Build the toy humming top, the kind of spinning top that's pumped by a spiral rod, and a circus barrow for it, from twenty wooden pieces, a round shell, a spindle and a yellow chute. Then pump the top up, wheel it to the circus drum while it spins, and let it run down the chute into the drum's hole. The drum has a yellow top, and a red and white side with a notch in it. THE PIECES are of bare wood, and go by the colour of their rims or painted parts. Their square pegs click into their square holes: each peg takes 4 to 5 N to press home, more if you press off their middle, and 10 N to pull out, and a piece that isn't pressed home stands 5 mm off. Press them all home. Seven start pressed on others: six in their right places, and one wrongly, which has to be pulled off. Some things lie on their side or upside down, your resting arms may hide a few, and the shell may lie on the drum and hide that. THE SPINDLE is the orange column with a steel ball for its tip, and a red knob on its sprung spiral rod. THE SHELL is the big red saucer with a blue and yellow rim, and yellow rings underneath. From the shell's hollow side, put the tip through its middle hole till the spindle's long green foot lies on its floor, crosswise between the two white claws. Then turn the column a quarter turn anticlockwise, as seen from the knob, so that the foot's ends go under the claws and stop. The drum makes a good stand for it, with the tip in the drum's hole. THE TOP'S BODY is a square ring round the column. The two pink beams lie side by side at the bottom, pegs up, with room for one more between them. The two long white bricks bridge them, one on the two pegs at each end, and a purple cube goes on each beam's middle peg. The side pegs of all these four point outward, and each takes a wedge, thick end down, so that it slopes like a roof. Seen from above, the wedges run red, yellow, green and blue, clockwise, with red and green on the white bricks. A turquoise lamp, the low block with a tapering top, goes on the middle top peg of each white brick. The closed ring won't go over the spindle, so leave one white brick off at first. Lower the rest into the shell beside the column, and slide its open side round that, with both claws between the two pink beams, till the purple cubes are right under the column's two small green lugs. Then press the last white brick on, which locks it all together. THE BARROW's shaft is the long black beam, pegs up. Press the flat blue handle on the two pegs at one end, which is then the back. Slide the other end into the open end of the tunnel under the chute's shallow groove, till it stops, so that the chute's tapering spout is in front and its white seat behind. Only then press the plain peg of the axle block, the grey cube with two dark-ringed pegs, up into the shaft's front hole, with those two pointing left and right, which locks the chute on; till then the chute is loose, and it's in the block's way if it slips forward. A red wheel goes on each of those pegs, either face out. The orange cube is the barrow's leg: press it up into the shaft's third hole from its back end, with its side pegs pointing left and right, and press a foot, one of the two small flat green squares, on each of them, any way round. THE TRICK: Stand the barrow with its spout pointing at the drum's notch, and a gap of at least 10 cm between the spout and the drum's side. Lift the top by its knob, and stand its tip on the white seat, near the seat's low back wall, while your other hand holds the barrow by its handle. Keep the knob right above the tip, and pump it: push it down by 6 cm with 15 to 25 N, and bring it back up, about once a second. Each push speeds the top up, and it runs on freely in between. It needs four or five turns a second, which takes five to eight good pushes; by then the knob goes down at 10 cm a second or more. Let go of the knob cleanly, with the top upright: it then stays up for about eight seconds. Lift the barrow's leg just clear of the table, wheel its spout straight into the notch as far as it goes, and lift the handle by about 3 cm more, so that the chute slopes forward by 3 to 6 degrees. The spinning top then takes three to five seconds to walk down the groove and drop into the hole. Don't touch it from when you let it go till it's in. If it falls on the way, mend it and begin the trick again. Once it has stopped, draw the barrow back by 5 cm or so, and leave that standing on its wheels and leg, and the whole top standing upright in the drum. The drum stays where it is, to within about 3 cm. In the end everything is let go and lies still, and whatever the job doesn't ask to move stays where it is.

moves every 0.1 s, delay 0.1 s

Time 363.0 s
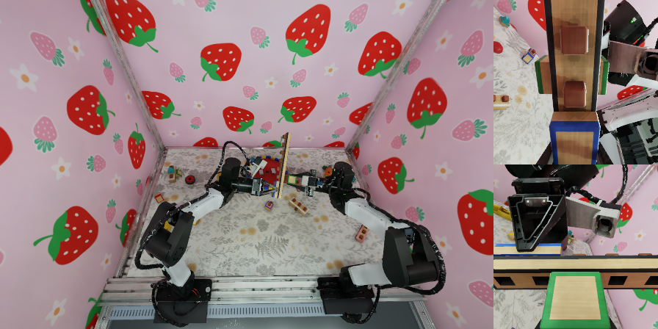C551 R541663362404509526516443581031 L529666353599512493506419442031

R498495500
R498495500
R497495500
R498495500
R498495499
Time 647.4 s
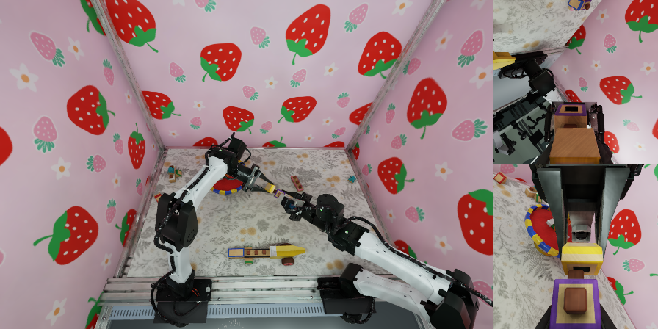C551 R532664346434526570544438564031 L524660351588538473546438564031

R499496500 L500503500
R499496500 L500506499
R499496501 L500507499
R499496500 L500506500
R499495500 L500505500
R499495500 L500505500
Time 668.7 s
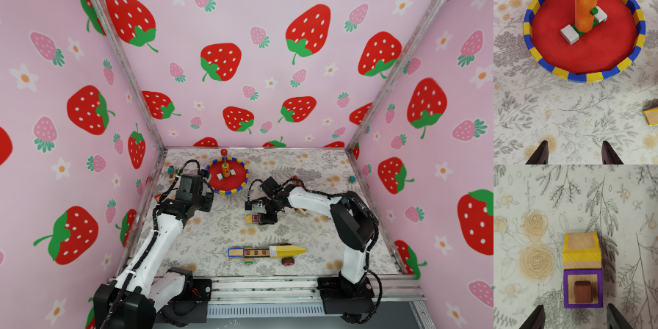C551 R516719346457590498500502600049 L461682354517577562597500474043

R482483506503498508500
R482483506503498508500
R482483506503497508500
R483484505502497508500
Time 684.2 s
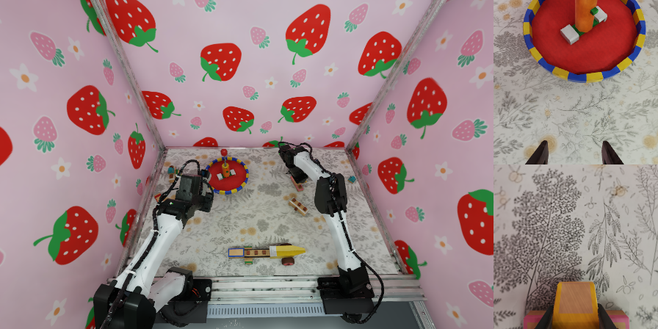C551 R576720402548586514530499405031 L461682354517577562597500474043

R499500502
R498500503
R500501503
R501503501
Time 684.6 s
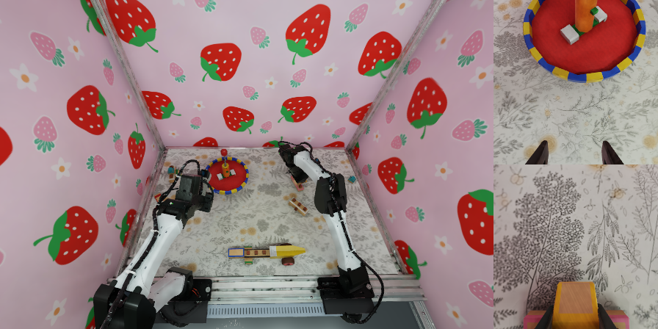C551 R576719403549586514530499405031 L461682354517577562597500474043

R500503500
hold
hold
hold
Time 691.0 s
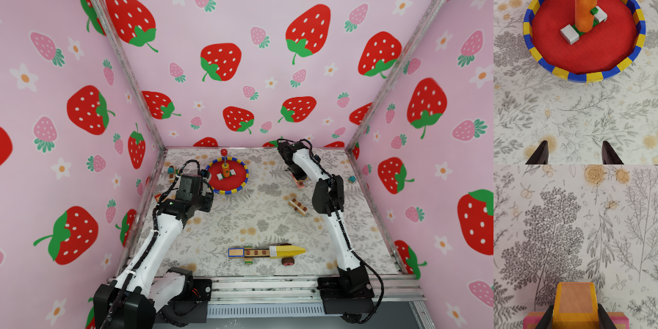C551 R576713403552584514529498404031 L461682354517577562597500474043

hold
R500504500
R500508500
R500508500
R501510500500499501490
R501510501
R501509501
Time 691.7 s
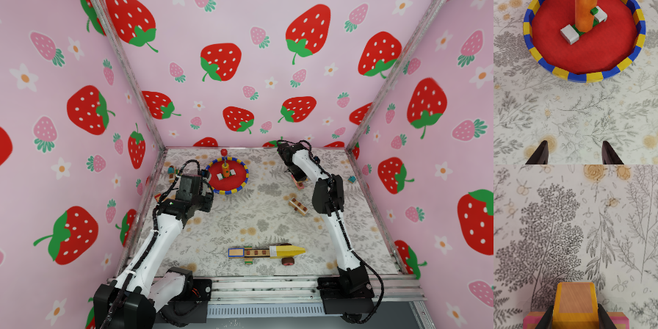C551 R577718402553584512529496404031 L461682354517577562597500474043

R500503504502499503490
R499501504502499503490
R499501503502499503490
R499501502501498503490
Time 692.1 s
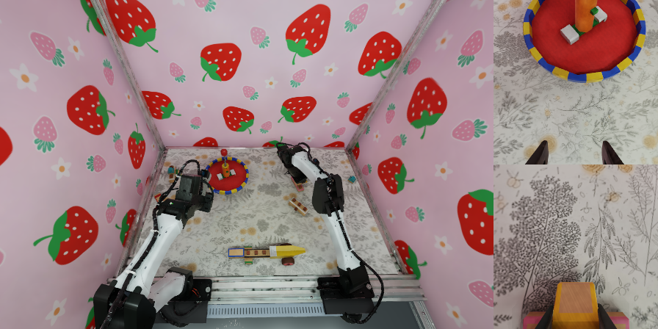C551 R577719402553584513529496404031 L461682354517577562597500474043

R499501503501498503490
R498500503501499503490
R498500502501499503490
R498500502501499503490
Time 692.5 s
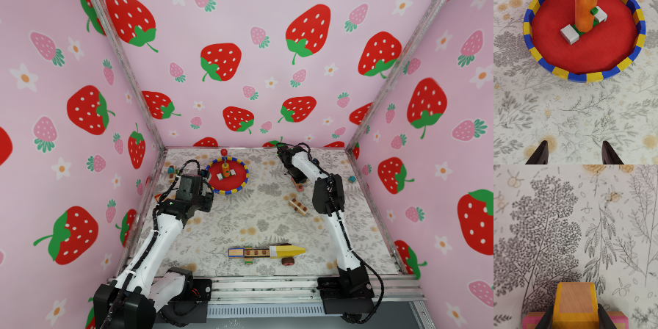C551 R577719402553584513530496405031 L461682354517577562597500474043

R498500502501499503490
R498500502501499503490
R498500502
R498501501
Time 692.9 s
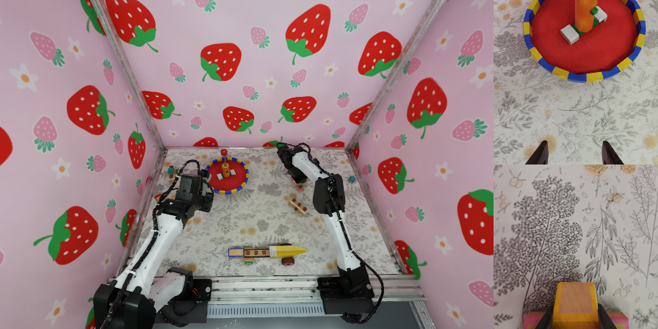C551 R577719403552584514531497405031 L461682354517577562597500474043

R498500501
hold
hold
hold
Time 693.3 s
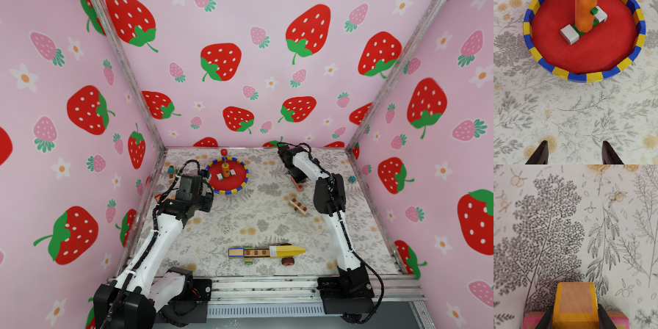C551 R577719403551585514531498405031 L461682354517577562597500474043

R499493500
R499486500
R491477497500498500490
R485468495500495499490
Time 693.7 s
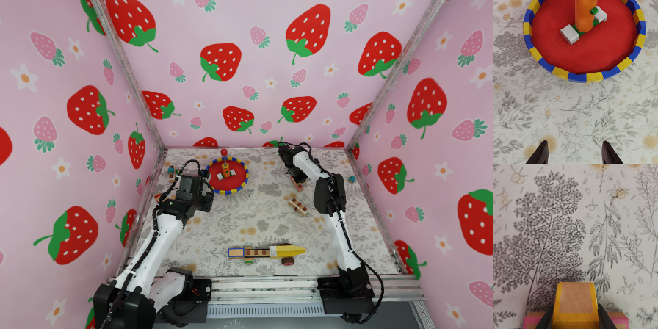C551 R576718404548586515531499405031 L461682354517577562597500474043

R476468487500491497490
R467470481499488497490
R462470477500486497490
R462471476501485497490
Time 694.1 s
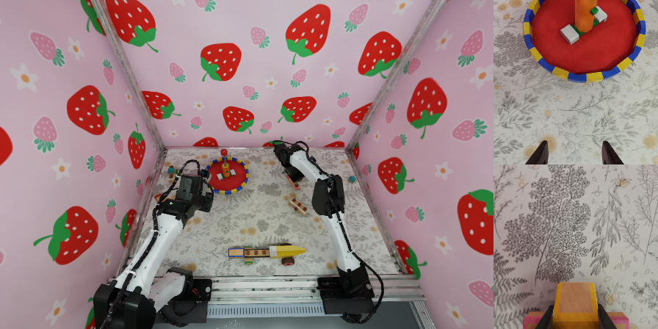C551 R566713400546587519540499408031 L461682354517577562597500474043

R465475475502485497490
R467479477502486497490
R468482476503486497490
R468484475503485498490
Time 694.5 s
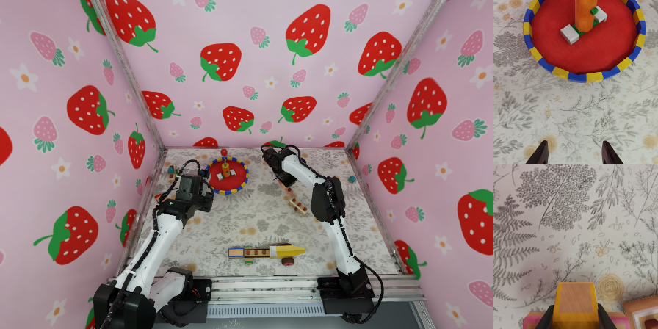C551 R553710391543587525554497416031 L461682354517577562597500474043

R470485472503485498490
R470485472504485498490
R471486472505485499490
R473489470505485499490
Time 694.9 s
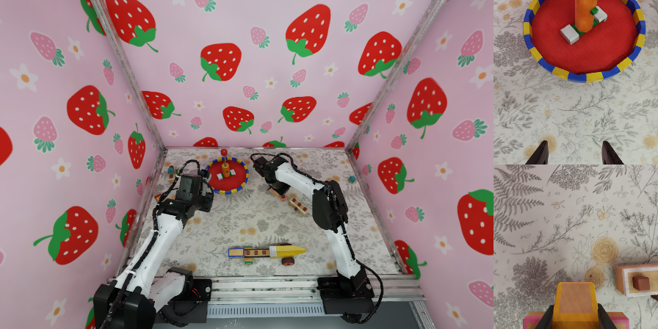C551 R543709380539587531568496426031 L461682354517577562597500474043

R476492469505484499490
R478494468505484499490
R479496468505484499490
R481501472505486499490
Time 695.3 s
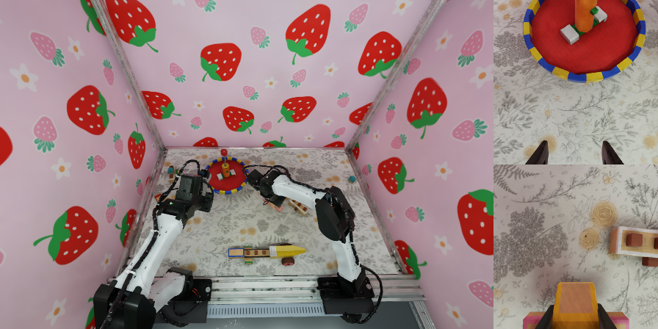C551 R537711369534587537578496438031 L461682354517577562597500474043

R485504477506488500490
R489505483506491500490
R493502488505493500490
R493501497506496500490
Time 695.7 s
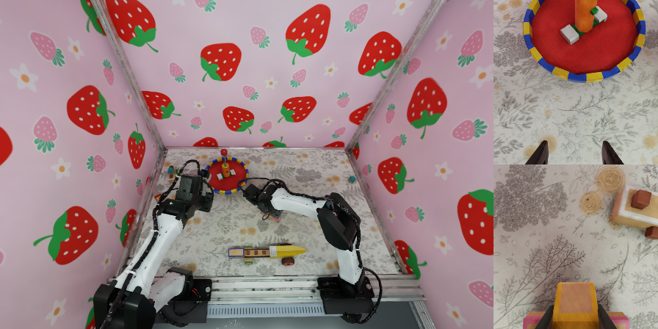C551 R533716358529587541586496449031 L461682354517577562597500474043

R496501501505497500490
R498502503505499499490
R500502503504499499490
R500502503504499498490
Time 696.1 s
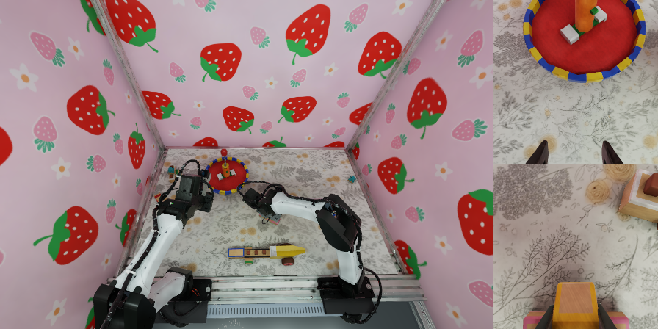C551 R532718358526586543587498451031 L461682354517577562597500474043

R500501502504499498490
R501501502503500497490
R501503502503500497490
R501504501503500497490
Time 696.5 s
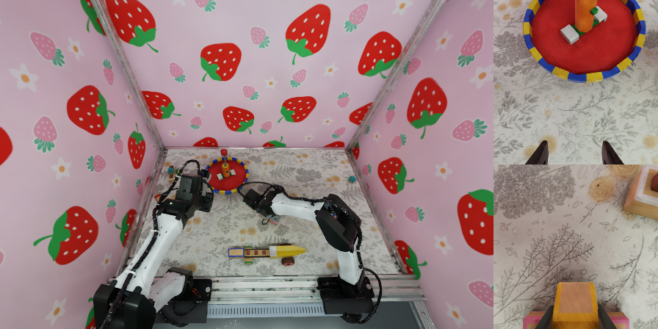C551 R531719358525586544587500451031 L461682354517577562597500474043

R502504501503500496490
R503503500502500496490
R503502501502500496490
R503502501502500496490
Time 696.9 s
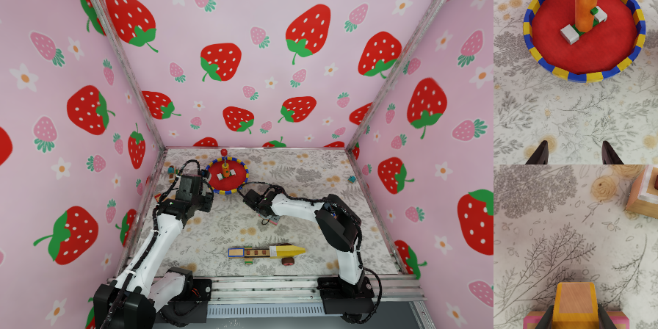C551 R531720358524586544587500451031 L461682354517577562597500474043

R503502500502500496490
R503502500502500496490
R503502501502500496490
R503502501502500496490
R503502501501501497490
R503502501
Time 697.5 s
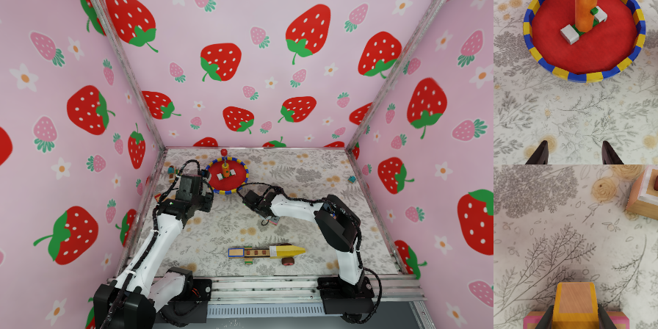C551 R531720358526585546588499452031 L461682354517577562597500474043

R503502501
R503502501
R502502500
R501502500
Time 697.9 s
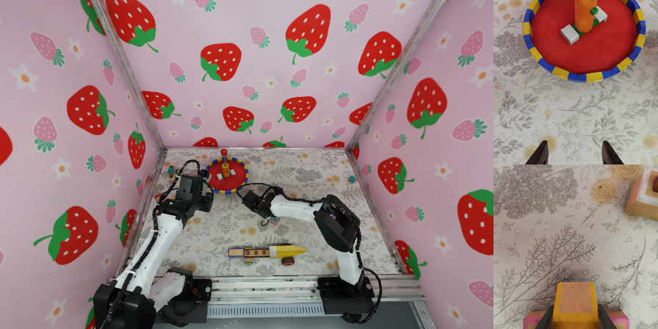C551 R531720358526585546588499452031 L461682354517577562597500474043

R501502500
R501502500
R501502500
R501502500
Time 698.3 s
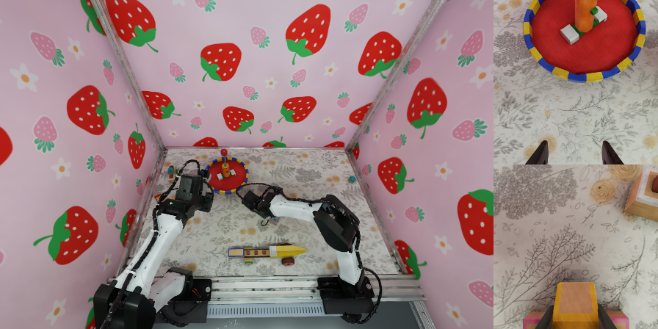C551 R531720358527585546587499451031 L461682354517577562597500474043

R501502500500500500514
R501502500500500500514
R501502500500500500513
R500497500
R498493501
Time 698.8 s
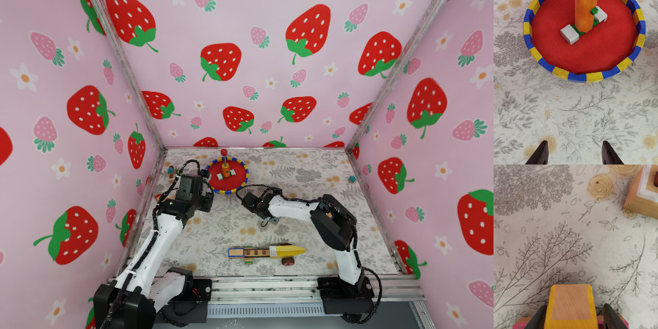C551 R532722357529585545587496451043 L461682354517577562597500474043

R498492501
R498492501
R498492501
R495484496
